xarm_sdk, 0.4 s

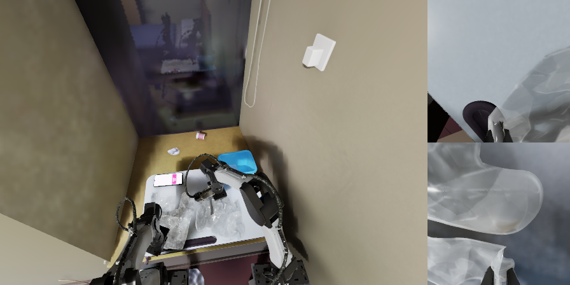R 333 -9 20, -1 0 -100, 95 31 -1, 12. L 133 246 20, -2 0 -100, 93 -37 -2, 8. Camera -56 29 877, 66 -4 -75, -6 -100 0
right.set_servo_cartesian([333.4, -8.6, 20.0, -179.2, -0.2, 108.0])
right.set_gripper_position(109)
left.set_servo_cartesian([133.1, 245.6, 19.8, -178.9, 0.7, 68.3])
left.set_gripper_position(74)

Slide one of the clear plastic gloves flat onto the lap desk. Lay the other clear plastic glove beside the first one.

right.set_servo_cartesian([340.9, -11.1, 25.1, -179.9, 0.4, 107.6])
right.set_gripper_position(0)
left.set_servo_cartesian([136.8, 246.6, 21.8, -179.9, 0.4, 70.4])
left.set_gripper_position(0)
